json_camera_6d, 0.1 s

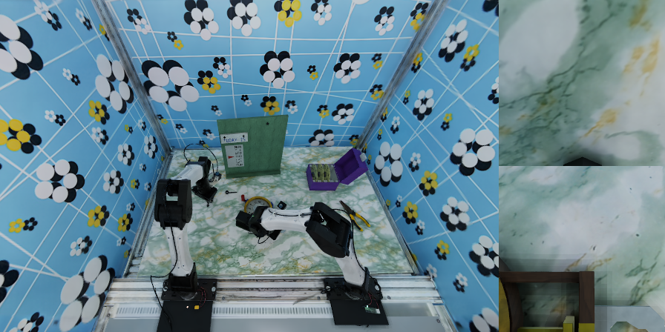R 113 262 909, 40 16 90, 76 50 -42, 15. L -206 164 1005, 1 64 77, 86 38 -33, 39. Camera 893, -2 -64 -77
{"right": {"position": [0.113, 0.262, 0.909], "rotation": [0.514, -0.854, -0.078, 0.760, 0.496, -0.421], "gripper": 0.015}, "left": {"position": [-0.206, 0.164, 1.005], "rotation": [0.503, -0.671, 0.544, 0.864, 0.380, -0.330], "gripper": 0.039}}

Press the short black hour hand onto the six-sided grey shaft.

{"right": {"position": [0.113, 0.262, 0.908], "rotation": [0.516, -0.853, -0.078, 0.759, 0.498, -0.420], "gripper": 0.000}, "left": {"position": [-0.206, 0.164, 1.005], "rotation": [0.503, -0.671, 0.545, 0.864, 0.380, -0.330], "gripper": 0.000}}
